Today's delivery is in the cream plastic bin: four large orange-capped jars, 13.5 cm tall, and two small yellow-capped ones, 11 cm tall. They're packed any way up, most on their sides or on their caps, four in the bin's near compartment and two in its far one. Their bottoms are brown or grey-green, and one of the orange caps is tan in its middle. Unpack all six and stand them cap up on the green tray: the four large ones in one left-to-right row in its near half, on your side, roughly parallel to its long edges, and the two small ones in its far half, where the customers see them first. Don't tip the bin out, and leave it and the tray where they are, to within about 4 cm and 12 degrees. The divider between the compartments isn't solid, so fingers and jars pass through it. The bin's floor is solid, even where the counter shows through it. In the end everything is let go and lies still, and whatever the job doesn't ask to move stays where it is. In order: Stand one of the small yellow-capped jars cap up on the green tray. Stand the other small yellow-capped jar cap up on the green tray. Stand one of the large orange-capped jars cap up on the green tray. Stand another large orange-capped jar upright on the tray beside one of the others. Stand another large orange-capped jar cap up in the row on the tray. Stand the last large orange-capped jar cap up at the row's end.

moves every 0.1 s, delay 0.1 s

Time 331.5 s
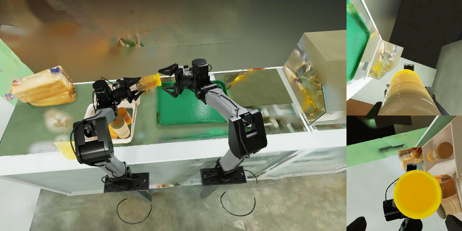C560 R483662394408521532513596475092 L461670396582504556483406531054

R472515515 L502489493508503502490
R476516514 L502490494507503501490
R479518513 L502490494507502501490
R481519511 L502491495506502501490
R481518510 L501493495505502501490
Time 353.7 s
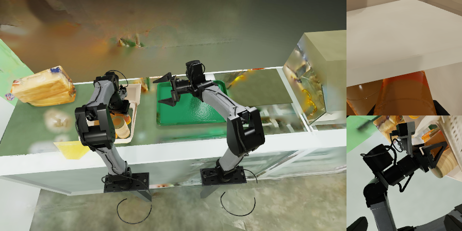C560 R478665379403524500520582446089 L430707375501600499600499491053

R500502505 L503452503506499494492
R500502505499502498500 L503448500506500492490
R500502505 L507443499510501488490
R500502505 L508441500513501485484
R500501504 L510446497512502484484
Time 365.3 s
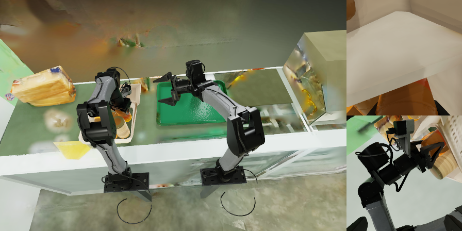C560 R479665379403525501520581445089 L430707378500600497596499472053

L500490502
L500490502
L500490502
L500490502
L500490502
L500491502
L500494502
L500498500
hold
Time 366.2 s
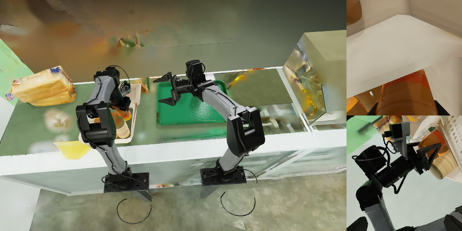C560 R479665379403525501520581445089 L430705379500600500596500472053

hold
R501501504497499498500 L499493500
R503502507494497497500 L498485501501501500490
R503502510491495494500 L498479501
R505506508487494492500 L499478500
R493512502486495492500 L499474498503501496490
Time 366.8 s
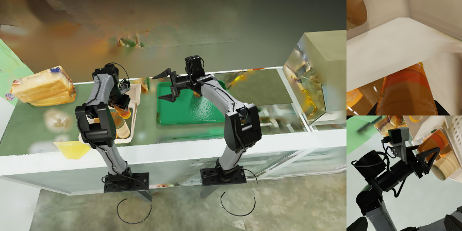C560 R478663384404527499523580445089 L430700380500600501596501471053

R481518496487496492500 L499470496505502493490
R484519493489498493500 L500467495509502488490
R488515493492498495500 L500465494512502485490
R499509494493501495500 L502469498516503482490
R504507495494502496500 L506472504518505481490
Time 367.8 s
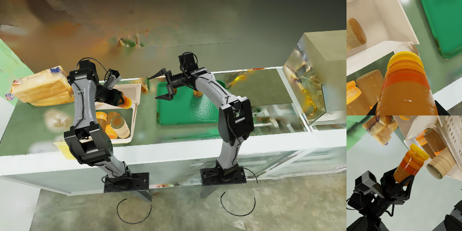C560 R474665384405531492530574440089 L434678376530590531591482464053

R503505497496502496500 L523486519527508476490
R503506497495502496500 L522485518528508476490
R503505497496502497500 L521483517528508475490
R503505497496502497500 L520484514529508475490
R503505497496502497500 L519483512530509474490
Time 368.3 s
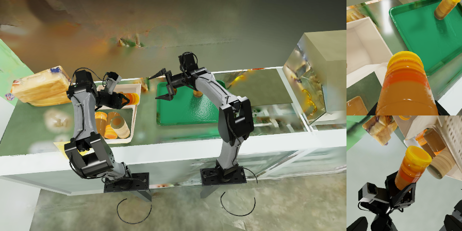C560 R474665384405531492530574440089 L441676376552571548584470454053

R503505497496502497500 L516482509529509475490
R503505497496502497500 L514480507529509476490
R503505497496502497500 L512479505527510477490
R503505497496502497500 L510480502525510479490
R503505497496501497500 L507481501522509482490
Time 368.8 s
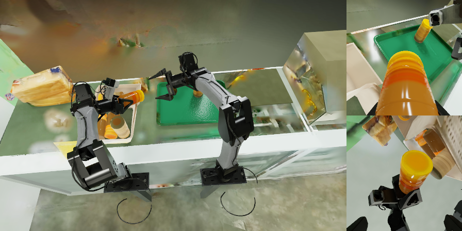C560 R474666384406532492530574439089 L446675376568544559573464442053

R503503497497501498500 L505482498521509484490
R502502497 L504483496520509485490
R501501498 L503485497517508488490
R501501498 L502486498513507491490
R501501498 L502489499509506494490
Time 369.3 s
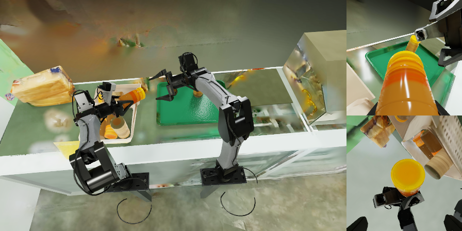C560 R474667383406533492530572438089 L447673375575525561566464434053

R501501498 L502493499506505496490
R501501498 L502496499505505496490
R502501498 L502496499505504497490
R502501498 L502496499505504496490
R501500498 L502496499505504496490
R501500497 L502496499505504497490
R501500497 L502496499506505497490
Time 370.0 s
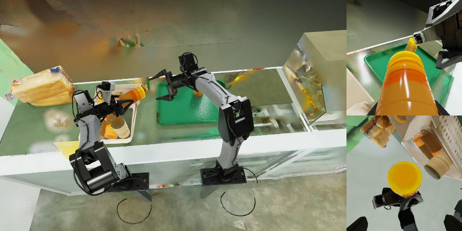C560 R474667383406533492530572437089 L448672375576523561565464433053

R501500498 L502496499506505497490
R501500498 L502496499506505497490
R501500498 L502496499506505497490
R502500498 L502496499505505497490
R501500498 L502496499506505497490
R501500498 L502496499506505497490
R501500498 L502496499506504497490
R491503500501500499500 L502496499506504497490
R480505503502499498500 L502496499506505497490
R470509503503499498500 L502496499506504497490
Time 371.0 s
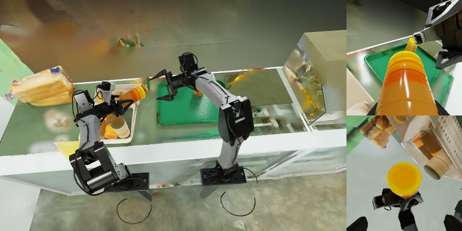C560 R474667383406534493531571437089 L448672375576523561565464433053

R462510504504498499500 L502496499505504497490
R461516507503499500500 L502496499505504497490
R462519508 L501496499506504497490
R464511511504502502500 L501496499505504497490
R465504511506502503500 L502496499505505497490
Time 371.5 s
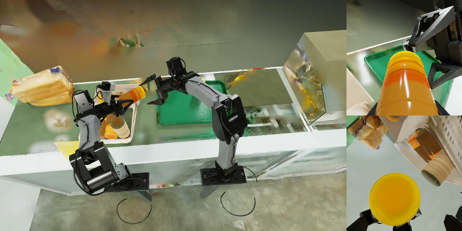C560 R462673381408537489535570437089 L448672375576523561565464433053

R469503511505502503500 L502496499505505497490
R472503511505502503500 L502496499505505497490
R475503511505502503500 L502496499506504497490
R476501510505501503500 L502495500506504497490
R483498508505500503492 L501495500506504497490
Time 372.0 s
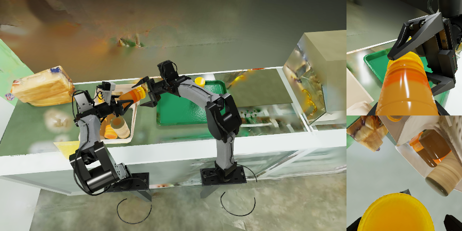C560 R454676380408537491534570437089 L448672375576523561565464433053

R490495506504500503492 L501495499506504497490
R493494507504500503484 L501496499506504497490
R493495506504500503484 L502496499506505497490
R493495507504500503484 L502495499506505497490
R493495507504500503484 L502496499506504497490
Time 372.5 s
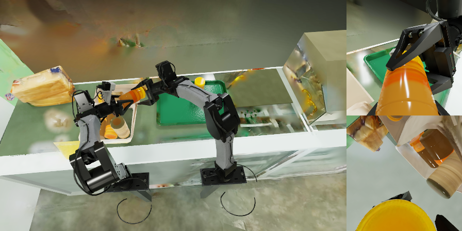C560 R452676380407537491534570437067 L448672375576523561565464433053

R494495506504500502484 L502496499506504497490
R495498504503499501484 L501495500506504497490
R495498504503499501484 L501495500506504497490
R495498503503499501492 L501496500506504497490
R495498503502499501492 L501496500506504497490
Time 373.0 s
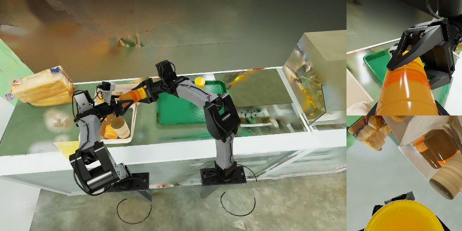C560 R452675381407536492533572438055 L448672375576523561565463433053

R495499503502499501492 L501495500506504497490
R493494504504499502490 L499500502504503498530
R491490505505498504490 L498505503501501499530
R491489504505498504490 L492503501501501498519
R490486504506497505490 L487501498
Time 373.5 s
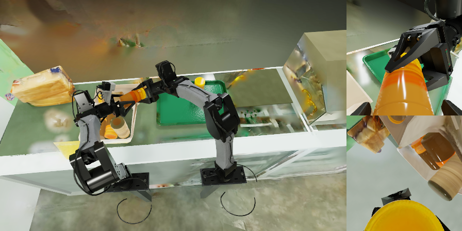C560 R452676381407537493533570437055 L448672375576522561564463433082

R497473506513498505490 L482499493500501496500
R504461509519499504490 L480501489499501494500
R512466514524500499490 L481508485496500495500
R517469516527501494490 L481512481493499497500
R523473519528501491490 L484515474490496503500
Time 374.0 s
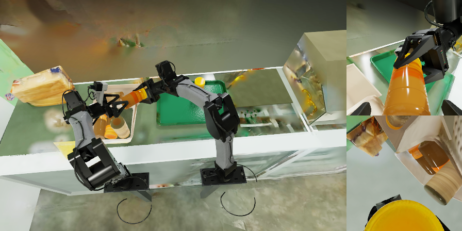C560 R454678383410543496537572442055 L440668372574523563567466434082

R526475520529502488490 L486518469488493507500
R527476521529501487490 L490527468484491510500
R526477522529501486490 L491529469482489512500
R525483525528500484490 L490533473481488514500
R525489528526500483490 L487538475480487514500
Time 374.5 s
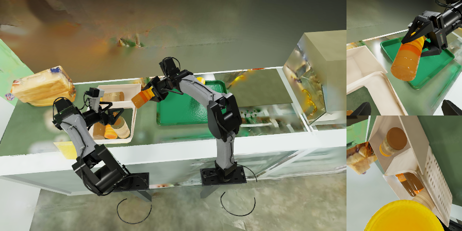C560 R464684389422562509553572455055 L436669362562539568578472444082

R517484523522499489490 L488536483482489508500
R517485526522499488490 L487536483482488508500
R518488529522499486490 L487537480481487509500
R521489533524499483490 L486538476480485512505
R524491538525499482490 L485537474480485514505
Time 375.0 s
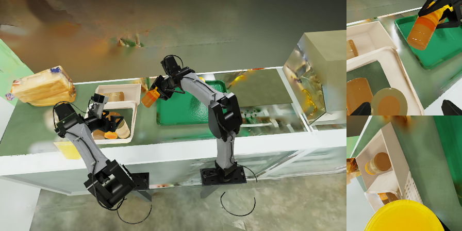C560 R474688395438575522568565468055 L433675355544559568589483457083

R526495540525500480490 L481538476480484515500
R527498542525500479490 L478539478481483516500
R527502542524500478490 L482543487483485513500
R529507541522500477490 L484545496486487510500
R530506542523500477490 L485537503490489506500
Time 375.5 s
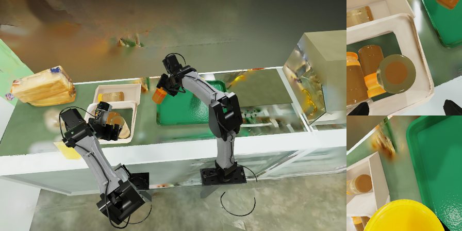C560 R484691404459583538584551481055 L431683346520577561596497473086

R531504543523501477490 L484526506494491503500
R532502544524501477490 L486514507498493502500
R531500545525501476490 L489509506499495501500
R531499544525501477490 L491509505498496500500
R530497544525502477490 L492510505498497500500
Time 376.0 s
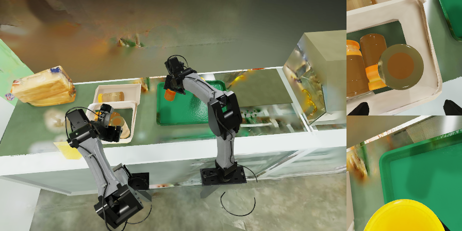C560 R497697412482583552595528489055 L429687345513580558598499478086

R528497542524502479490 L492510505498497500500
R526497541524502481490 L492510506498497500500
R523497538522502483490 L492510506498497499500
R521496535521502485490 L492509506498497499500
R512498531519502490490 L493509506499497499500
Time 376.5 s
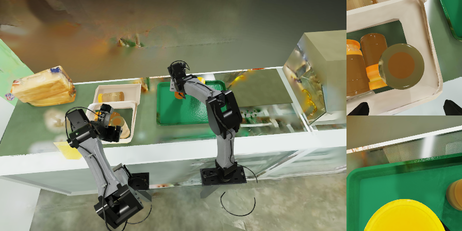C560 R507703419500576564600506493055 L429687345513581558598500478086

R504501527517502494490 L493509506499497499500
R497502523513501498490 L493509506498497499500
R494503520511500501490 L493509506498497499500
R497499515508501500490 L493509506499497499500
R501501509505501498490 L493509506499497499500
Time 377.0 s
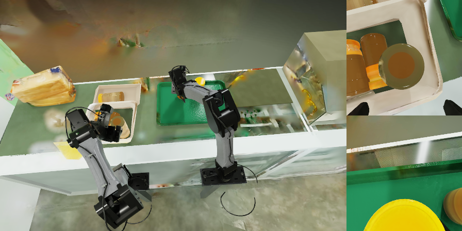C560 R509708422504572569600501494055 L429687345513581558598500479086

R501501508504501498528 L493509506499497500500
R502501509504501498528 L493509506499497500500
R502501508504501498518 L493509506499497500500
R501502508504501498500 L493510506
R501502508503501498500 L493510506
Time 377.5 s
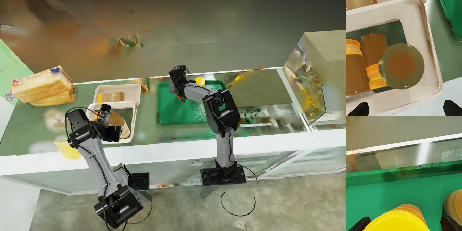C560 R509708422503572570600501494081 L429687345513581558598500479086

R502502507503501498500 L494510505
R502502507503501497500 L494510504
R501502507503501497500 L495511504
R501497499503501497500 L495510504
R502491492503501497500 L495510504
R501484485503501497500 L495510504
R499475481503501498500 L495511504
